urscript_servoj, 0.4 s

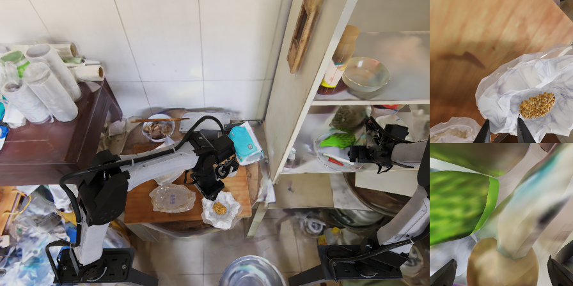R joints -22 112 51 3 -4 -18, 398 -547 -14, 54 -13 -83, -8 -99 11, 92. L joints -55 121 96 -65 13 0, 205 52 66, -17 -12 -98, -80 -57 21, 26. Camera -103 29 842, 55 1 -84, -1 -100 -2
servoj([-0.3901, 1.9470, 0.8979, 0.0518, -0.0742, -0.3184]) # right
rq_move(0) # right
servoj([-0.9541, 2.1123, 1.6768, -1.1421, 0.2194, 0.0049]) # left
rq_move(183) # left

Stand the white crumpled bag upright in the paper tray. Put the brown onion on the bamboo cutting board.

servoj([-0.3924, 1.9491, 0.9034, 0.0532, -0.0753, -0.3188]) # right
servoj([-0.9535, 2.1308, 1.6786, -1.1442, 0.2165, 0.0046]) # left
rq_move(181) # left
